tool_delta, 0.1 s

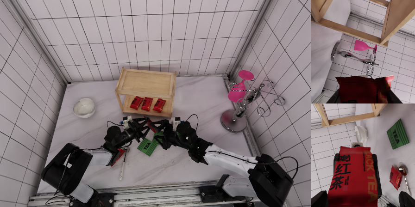R -9 766 361, -82 33 46, 21 93 -30, 91. L -41 776 408, 81 4 59, -16 -94 29, 50. Camera 948, 0 83 56, 100 1 0

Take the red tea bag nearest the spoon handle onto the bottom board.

R502489502504502500458 L500499500501500500486
